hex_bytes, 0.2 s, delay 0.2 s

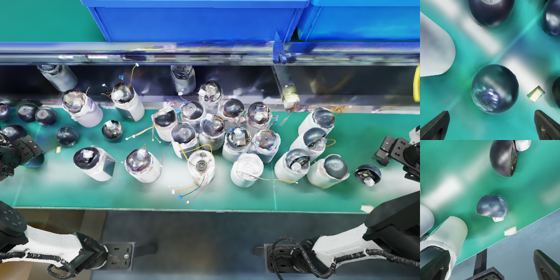R 525 664 204, 4 100 5, 81 -1 -59, 93. L -615 750 255, -28 92 28, 72 1 69, 94. Camera 825, 0 92 39, 100 0 0

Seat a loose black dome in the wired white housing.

8067F98158017F37FC0038007FB7FF800800800001
